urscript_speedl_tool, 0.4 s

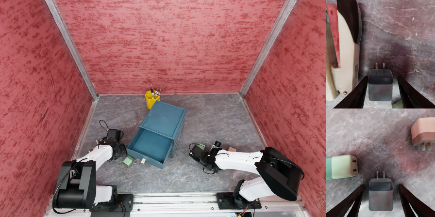R 258 866 345, 28 86 43, 85 -1 -53, 70. L -269 865 386, -14 94 32, 92 0 39, 59. Camera 880, 0 76 65, 100 0 0

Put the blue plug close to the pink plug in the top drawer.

speedl(in_tool([0.000, 0.001, -0.001, -0.02, 0.00, -0.01]), a=5) # right
rq_move(174) # right
speedl(in_tool([0.002, -0.002, 0.000, 0.03, -0.01, -0.01]), a=5) # left
rq_move(206) # left
